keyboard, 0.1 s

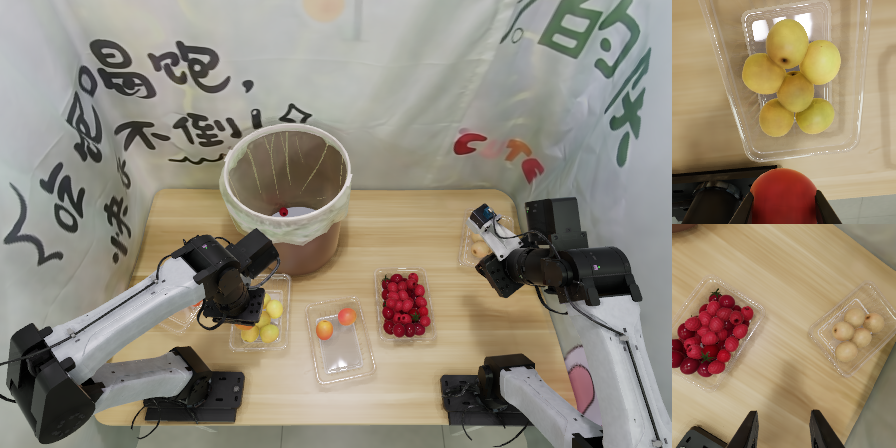R 292 654 337, -17 86 48, 83 -14 55, 34. L -179 769 271, 1 100 0, 99 -1 -11, 35. Camera 898, 1 84 54, 100 -1 0

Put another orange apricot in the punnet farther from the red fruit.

L> a11 f2 w5 q4 x5
